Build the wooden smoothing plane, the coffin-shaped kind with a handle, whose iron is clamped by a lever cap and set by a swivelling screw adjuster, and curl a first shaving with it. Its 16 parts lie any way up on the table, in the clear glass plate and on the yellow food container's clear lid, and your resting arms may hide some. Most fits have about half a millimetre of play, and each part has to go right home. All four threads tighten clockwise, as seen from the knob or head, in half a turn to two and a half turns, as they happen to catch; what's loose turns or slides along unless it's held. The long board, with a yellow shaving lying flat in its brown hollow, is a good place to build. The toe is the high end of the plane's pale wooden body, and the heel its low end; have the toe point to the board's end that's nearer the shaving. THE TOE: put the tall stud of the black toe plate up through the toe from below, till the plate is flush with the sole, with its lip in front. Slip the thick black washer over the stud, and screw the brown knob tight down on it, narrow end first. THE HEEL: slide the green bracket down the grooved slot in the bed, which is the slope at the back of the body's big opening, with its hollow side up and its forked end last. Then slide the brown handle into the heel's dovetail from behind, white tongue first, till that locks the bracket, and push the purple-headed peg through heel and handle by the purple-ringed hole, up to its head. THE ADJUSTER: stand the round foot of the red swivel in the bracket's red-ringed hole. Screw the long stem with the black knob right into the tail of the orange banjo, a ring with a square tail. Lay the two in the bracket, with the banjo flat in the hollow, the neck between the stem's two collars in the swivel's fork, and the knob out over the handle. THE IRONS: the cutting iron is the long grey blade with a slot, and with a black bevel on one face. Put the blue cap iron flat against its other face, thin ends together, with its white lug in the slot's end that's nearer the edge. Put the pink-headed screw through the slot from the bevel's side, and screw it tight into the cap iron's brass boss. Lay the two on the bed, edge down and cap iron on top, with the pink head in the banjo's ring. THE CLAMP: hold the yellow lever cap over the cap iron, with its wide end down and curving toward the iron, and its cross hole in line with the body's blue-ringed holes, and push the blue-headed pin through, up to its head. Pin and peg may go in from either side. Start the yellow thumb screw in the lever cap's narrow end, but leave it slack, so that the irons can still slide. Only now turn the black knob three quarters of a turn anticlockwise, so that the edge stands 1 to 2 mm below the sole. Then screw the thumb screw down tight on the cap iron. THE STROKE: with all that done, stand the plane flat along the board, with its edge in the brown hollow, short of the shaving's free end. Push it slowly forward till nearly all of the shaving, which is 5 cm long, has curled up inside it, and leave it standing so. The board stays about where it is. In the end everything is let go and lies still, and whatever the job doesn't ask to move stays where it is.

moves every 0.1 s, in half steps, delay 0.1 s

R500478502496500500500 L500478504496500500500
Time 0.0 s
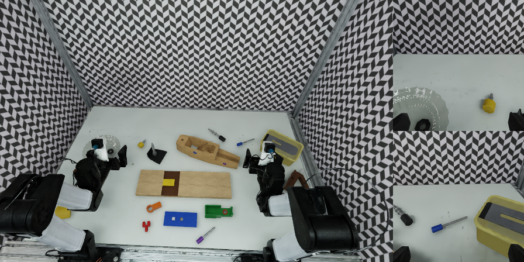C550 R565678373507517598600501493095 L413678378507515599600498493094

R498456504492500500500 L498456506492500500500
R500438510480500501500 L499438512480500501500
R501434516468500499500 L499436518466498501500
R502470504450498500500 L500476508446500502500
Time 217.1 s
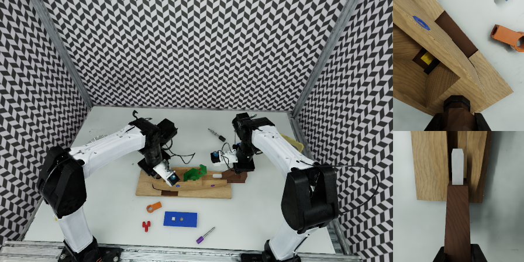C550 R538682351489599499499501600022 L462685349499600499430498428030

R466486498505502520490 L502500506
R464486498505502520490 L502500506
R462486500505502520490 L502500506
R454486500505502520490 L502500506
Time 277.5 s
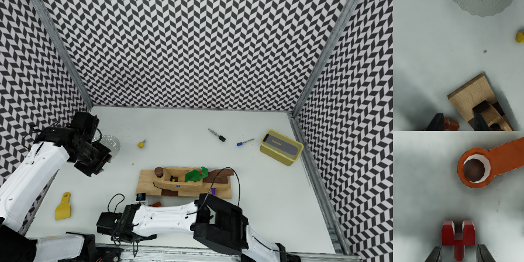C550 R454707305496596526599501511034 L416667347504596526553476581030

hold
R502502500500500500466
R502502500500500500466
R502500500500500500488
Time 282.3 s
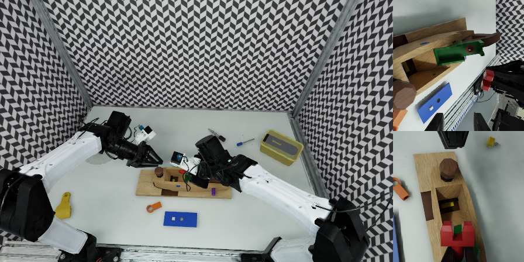C550 R491668343443574536529477593010 L467664348581557492555419478030

R496490506 L544472492517524471500
R498490504 L538476492513520473500
R498494504 L534478493511516475500
L534480491509514478500
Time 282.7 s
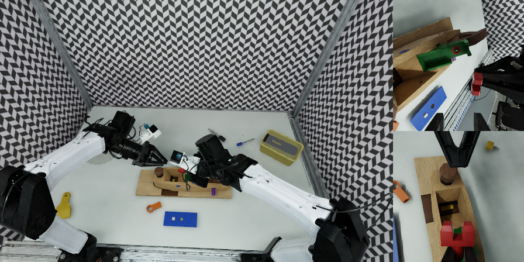C550 R490667344442572537529476593010 L471663347585552489547417471030

L536480490509514480500
L534480491509514480500
L528480493507512482500
L522482495505508484500
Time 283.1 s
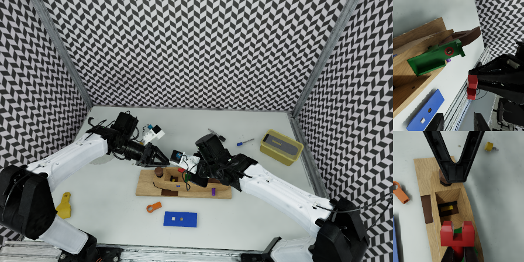C550 R490667344442572537529476593010 L474663347586549487543416467030

L518482495503508486500
L516482495501508486500
L516480493501508486500
L516480493501508486500
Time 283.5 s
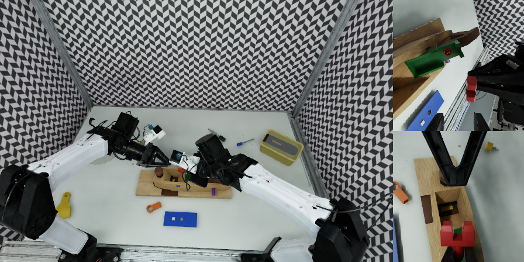C550 R490667344442572537529476593010 L475663347587548487542415467030

L514482495503506488500
L508486498504504492500
L504492500
hold
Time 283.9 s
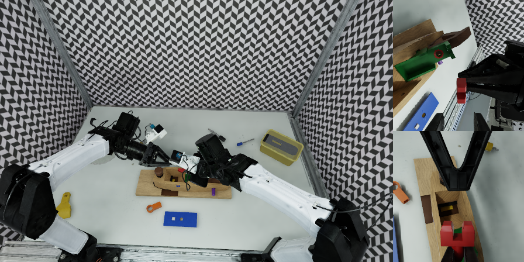C550 R490667344442572537529476593010 L476661346589544485536414465030

hold
hold
hold
L512504497
L524508497
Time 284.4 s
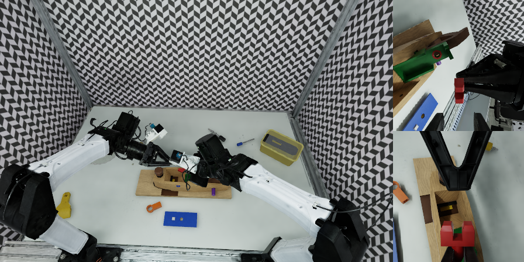C550 R490667344442572537530476592010 L477660346589543485536414464030

L526510497
L522512501
L514512507
L512514509502496504500
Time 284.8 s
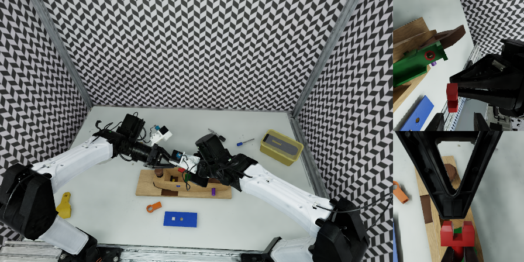C550 R490667344442572537530476592010 L481661344589542482534413464030

L512514509502494504500
L514518509502494506500
L514520507500494506500
L514520509500494506500
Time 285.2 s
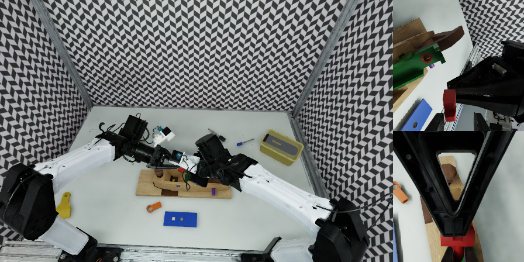C550 R490667344442572537530476592010 L484662343589541482533413464030

L512520509500494506500
L512522509500494506500
L508520510502494506500
L505516512502494506500
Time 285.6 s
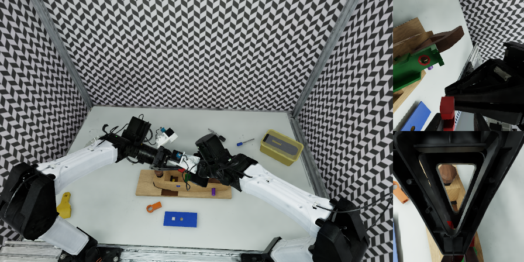C550 R490667344442572537530476592010 L486663343589541482533413464030

L501514514502494506500
L499514514502494506500
L499514512502494506500
L499512512502494506500
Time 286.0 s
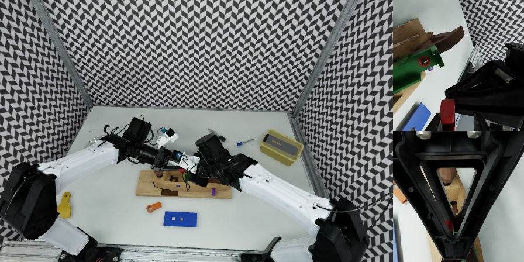C550 R490667344442572537530476592010 L486663343589542483534413464030

L498512508500496504500
L498510506
L498506502
hold
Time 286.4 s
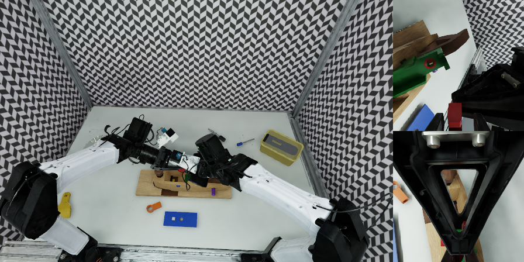C550 R490667344442572537530476592010 L486665345589543484536414464030

hold
L500498500500500500470
L500498500500500500470
L498498500500500500489
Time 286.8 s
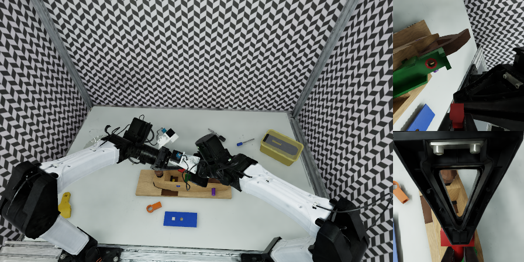C550 R490667344442572537529476592010 L486665345589544485536414464011

L500498500500500500490
L500498500500500500490
L500498500500500500490
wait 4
R500500500500500500516
R500500500500500500516
R500500500500500500513
hold
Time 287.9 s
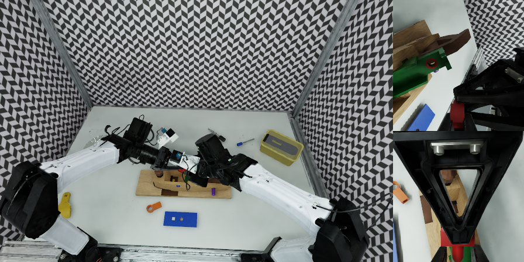C550 R490667344442572537530476592025 L486665345589544485536414464011

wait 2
R514484491
R527468483
R539452474
R545440468
R533456473
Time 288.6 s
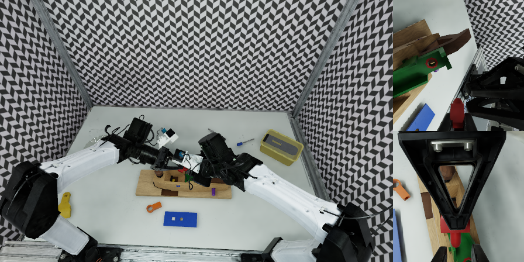C550 R494661342442572539531475592025 L486665344589544485536414465011

R521482477
R511504483496496496500
R507508488496496496500
R506504490
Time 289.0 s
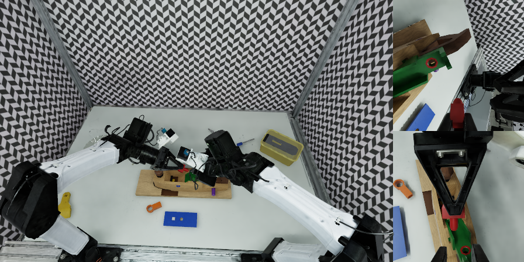C550 R496658341442572539531475592025 L486665344589544485536414465011

R506504492
R504502492
R502500494
R502498496
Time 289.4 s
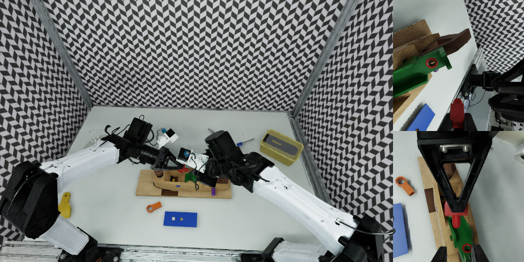C550 R496659340443573538530476592025 L486665344589544485536414465011

hold
hold
hold
hold
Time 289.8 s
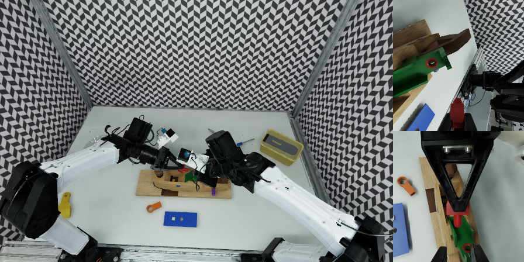C550 R496658340442572538530476592025 L486665345589544485536414465011

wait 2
R506496498 L502504502498496504490
R510490494 L506510506494494508490
R525480487500504498500 L513520511487486517490
R541470480502508494500 L521528513481480523490
R559474477503516488500 L525540515477474527490
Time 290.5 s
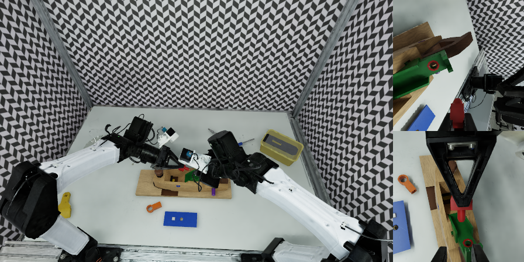C550 R499656338443573538531476592025 L488665346587547487541415468011

R567482481505524484500 L523548517475472529490
R560492489505524484500 L515542517479476525490
R550504496503522484500 L519540519483476523490
R540512500499520486500 L519540517483476521490
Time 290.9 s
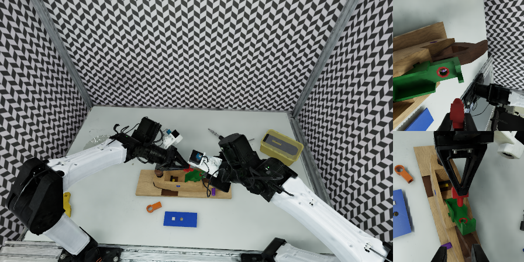C550 R508652335450574545537470588025 L491670348582556491554418480011

R534516501499518486500 L523542513485476519490
R526514501500516490500 L517534511489480515490
R518512501500512492500 L517528513492484510490
R512512501498510494500 L517522513496488506490
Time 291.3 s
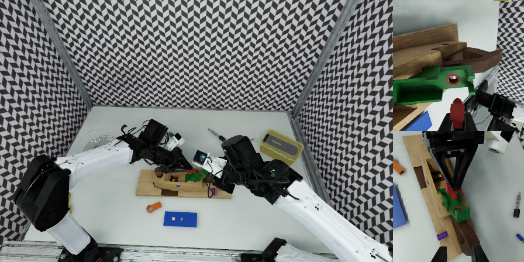C550 R512653335456575549540468586025 L493674348578562494561422490011

R508514502498506496500 L519522513498490504490
R506512502498506496500 L521522511498492504490
R504512502498506496500 L521520511498492502490
R504508502 L520520509498494502490
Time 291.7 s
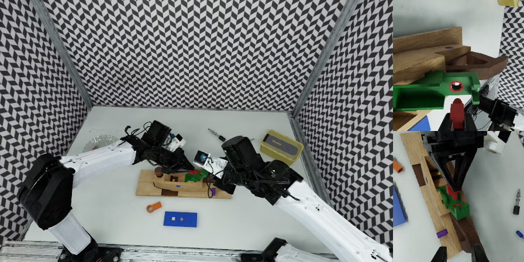C550 R512653335457576549542468585025 L495676348577564495563423493011

R502508500 L516516509500494502490
R500508500 L512510507
R498506500 L508508508
L506506508
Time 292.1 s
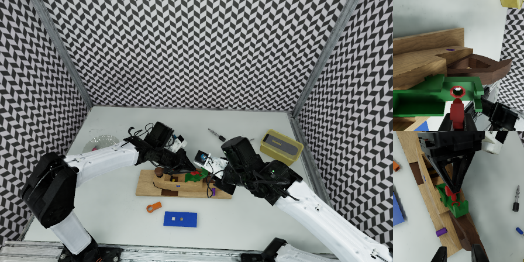C550 R513654335458576549543468585025 L496677349576564496564424494011

L506506508
L506506506
L506506506
L504506504
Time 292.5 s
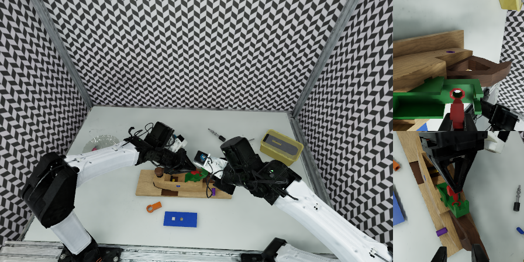C550 R513654335459577549543469585025 L497678349576564497564423494011

L502504502
hold
hold
hold
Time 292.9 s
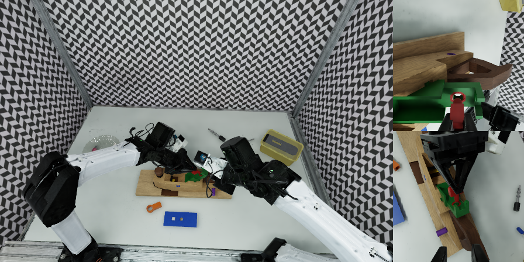C550 R513654335459577549543469585025 L497678350576564497564424495011

hold
L500500496
L500500492
L502502494
L504506494
L504508496
L504510496
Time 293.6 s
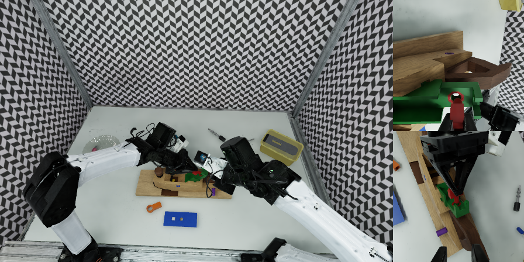C550 R513654335459577549543469585025 L498678349577564497564423494011

L500512496
L498512498
L496512496
L496512496
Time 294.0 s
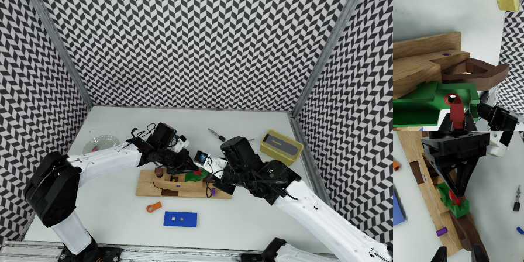C550 R513654335459577549543469585025 L499678349577564498564423494011

L496512496
L496512496
L496512496
L496510496
L498506498
hold
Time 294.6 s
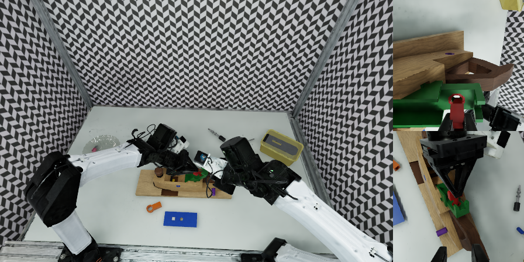C550 R513654335459577549543469585025 L498679349576564497564424495011

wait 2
L502502500
L504504500
L506504500
L506504500
L508504498
L508504498
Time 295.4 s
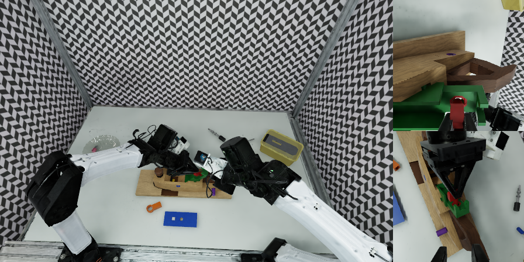C550 R513654335459577549543469585025 L499680349576565497564424495011

L506504498
L504502500
hold
hold
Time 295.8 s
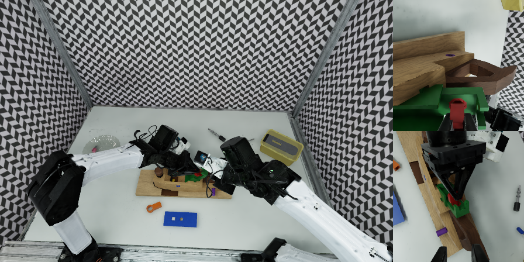C550 R513654335459577549543469585025 L500680349576564497564424495011

hold
L506504498
L510508500
L510508500
L510508500
L510508500
L508506500
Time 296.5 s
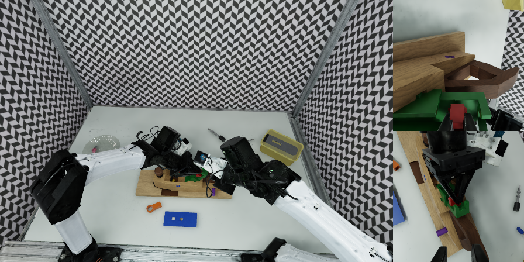C550 R513654335459577549543469585025 L502682349576564497564424494011

L504504500
L504504500
L504502500
L504502500
L504502500
L504502500
L502502500
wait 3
L500500502
hold
hold
L500500502500500500514
L500500502500500500511
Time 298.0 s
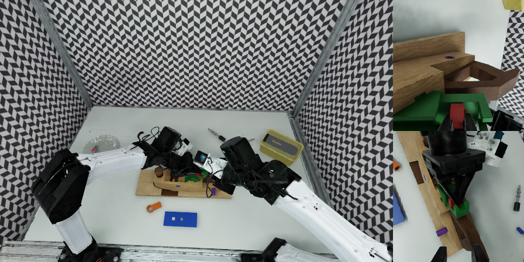C550 R513654335459577549543469585025 L502682349576564497564423495012

L500500502500500500508
L498490504
L496488504
L496488504
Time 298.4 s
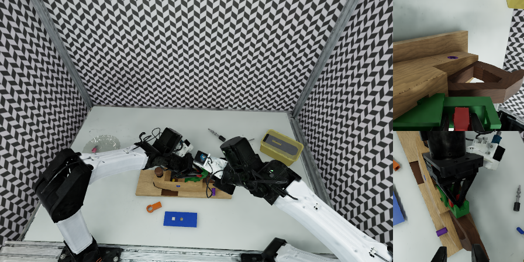C550 R513654335459577549543469585025 L502684348576565496565424495021

R497504522498502502518 L488482505
R494510544496506504518 L480476505
R493518570494510508510 L468462503502500498521
R492516584495510514500 L454450502502500498521
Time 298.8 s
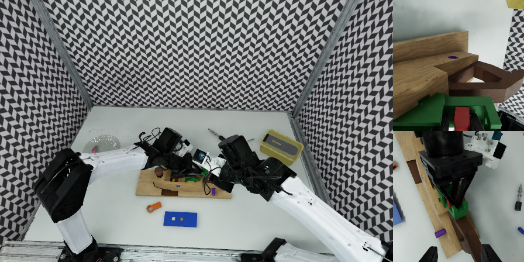C550 R513658340461579548545471584043 L501683349576565497565424496030

R490514589497510518500 L448442500502502498511
R487500563501504516500 L464452494
R489500563501502516500 L465446486506508500500
R493504568501504516500 L461440480510512502500
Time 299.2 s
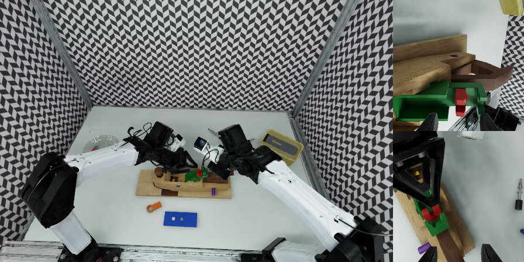C550 R512662351461579547551476583043 L495677350575566499566425495041

R500514584499506518500 L451426478514512503500
R499512560499504514500 L461434484512510501500
R501512558499502514500 L465456478514512503500
R505510564501504516500 L467482469516516509500
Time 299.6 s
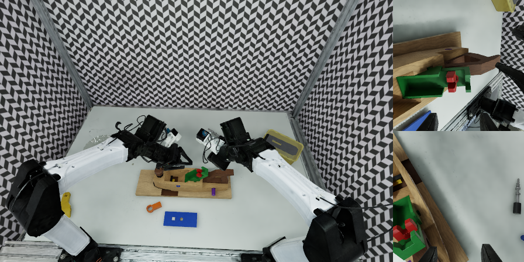C550 R514667361460579547556481581043 L490667349575566501565426486041

R512518580501506518500 L460494464521518513500
R509516560501504514500 L467496471518514509500
R511518558501502514500 L465506470521514511500
R513514561501502516500 L463518470521516513500
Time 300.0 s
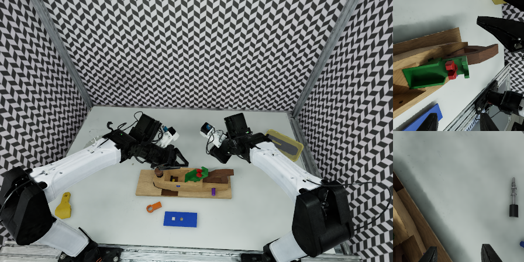C550 R516672371458578547560485578043 L486665346573568503566430474041

R523524575501506518500 L458524466523518517500
R518520555501504514500 L467518471519514513500
R518522551501502514500 L467518471521516513500
R520522553503502516500 L467524469523518513500
